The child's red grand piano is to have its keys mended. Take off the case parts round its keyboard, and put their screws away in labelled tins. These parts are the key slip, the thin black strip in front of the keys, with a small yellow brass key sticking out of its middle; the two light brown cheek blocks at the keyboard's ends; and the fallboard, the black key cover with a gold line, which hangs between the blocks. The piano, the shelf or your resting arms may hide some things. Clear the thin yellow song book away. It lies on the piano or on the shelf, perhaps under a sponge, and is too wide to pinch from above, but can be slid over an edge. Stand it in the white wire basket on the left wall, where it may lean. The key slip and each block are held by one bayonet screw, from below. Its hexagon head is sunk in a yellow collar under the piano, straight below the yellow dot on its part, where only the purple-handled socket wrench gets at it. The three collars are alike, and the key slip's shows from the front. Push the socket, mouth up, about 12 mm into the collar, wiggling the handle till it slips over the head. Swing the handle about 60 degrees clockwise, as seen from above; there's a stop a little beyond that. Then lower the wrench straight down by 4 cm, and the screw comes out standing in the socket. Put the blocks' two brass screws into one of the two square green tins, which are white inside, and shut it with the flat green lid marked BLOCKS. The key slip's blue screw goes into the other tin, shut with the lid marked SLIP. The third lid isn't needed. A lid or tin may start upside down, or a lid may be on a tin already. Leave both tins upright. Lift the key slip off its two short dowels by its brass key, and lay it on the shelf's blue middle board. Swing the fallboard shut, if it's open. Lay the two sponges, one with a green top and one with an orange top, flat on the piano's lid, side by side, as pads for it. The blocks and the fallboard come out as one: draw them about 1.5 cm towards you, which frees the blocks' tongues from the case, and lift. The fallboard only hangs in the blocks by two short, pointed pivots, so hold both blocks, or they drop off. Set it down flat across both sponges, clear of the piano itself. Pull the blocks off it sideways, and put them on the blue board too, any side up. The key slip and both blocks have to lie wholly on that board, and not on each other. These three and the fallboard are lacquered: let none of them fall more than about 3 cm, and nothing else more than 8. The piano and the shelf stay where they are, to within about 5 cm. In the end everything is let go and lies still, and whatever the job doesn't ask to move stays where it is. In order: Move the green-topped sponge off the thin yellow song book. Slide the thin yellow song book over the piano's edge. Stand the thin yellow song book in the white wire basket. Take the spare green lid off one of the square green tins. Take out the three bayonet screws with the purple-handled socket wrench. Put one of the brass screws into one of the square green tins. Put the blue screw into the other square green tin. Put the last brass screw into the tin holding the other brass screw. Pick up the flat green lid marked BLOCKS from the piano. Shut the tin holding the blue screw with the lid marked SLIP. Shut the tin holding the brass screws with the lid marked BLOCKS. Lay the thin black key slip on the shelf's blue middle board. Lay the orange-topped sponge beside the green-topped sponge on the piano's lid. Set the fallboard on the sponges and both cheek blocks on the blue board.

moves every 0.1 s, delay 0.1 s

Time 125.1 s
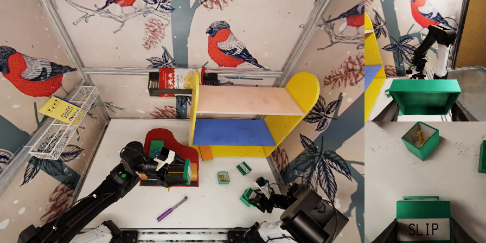C548 R594705311442573536568520570064 L509625308598501482482499402063

hold
R496499501
R493497501501500499490
R491500500501500495490
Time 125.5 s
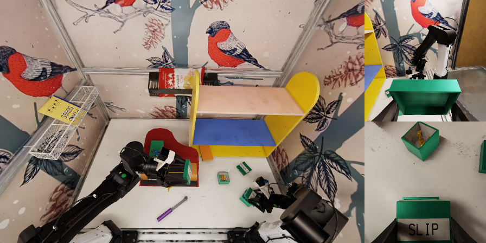C548 R593706311441573536568521570064 L509625308598501482482499402063

R493502499500500491490
R495505500499501487490
R497508500498502484490
R500509500498502482490
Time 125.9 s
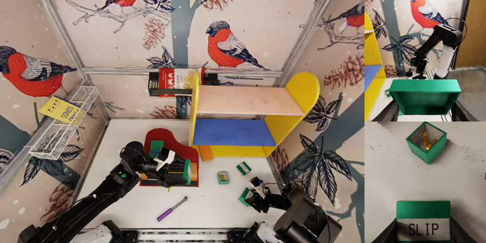C548 R589705311447577536569514571064 L509625308598501482482499402063

R503509500498503481490
R502507502498504484490
R500507502498504487490
R503505503498504491490
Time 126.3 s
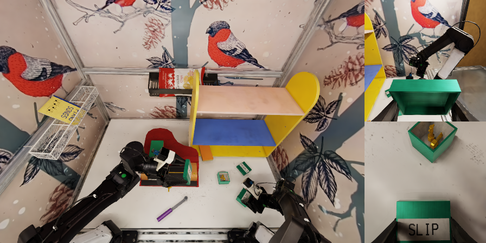C548 R585707310458584535569504572064 L509625308598501482482499402063

R507504503498504493490
R510503503499504495490
R510502503500503495490
R509502503501502495490
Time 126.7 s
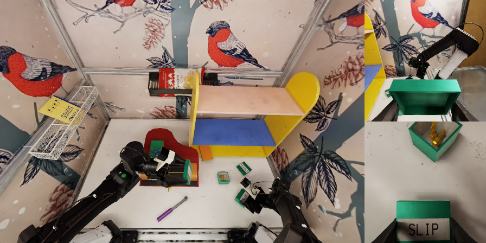C548 R584708310461585534571504571064 L509625308598501482482499402063

R509502503501501495490
R508501503501501495490
R507501503501501496490
R504500502
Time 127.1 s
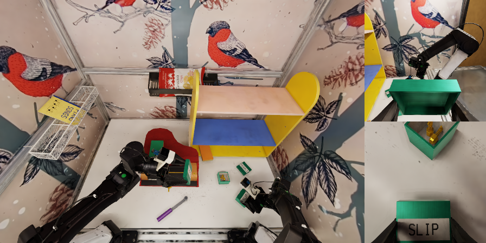C548 R586708310463587534571502570064 L509625308598501482482499402063

R503500502
hold
hold
hold
